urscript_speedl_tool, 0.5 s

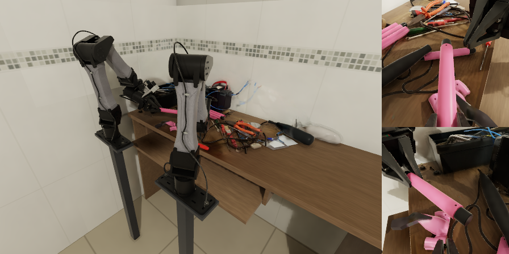R -45 401 819, -51 25 83, 86 9 50, 5. L -158 396 896, 87 41 -27, -29 -1 -96, 19. Camera 490, 0 49 87, 100 0 0

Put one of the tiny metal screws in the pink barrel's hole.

speedl(in_tool([0.009, 0.003, 0.002, -0.01, 0.03, -0.01]), a=5) # right
rq_move(248) # right
speedl(in_tool([0.000, 0.000, 0.000, 0.00, 0.00, 0.00]), a=5) # left
rq_move(255) # left
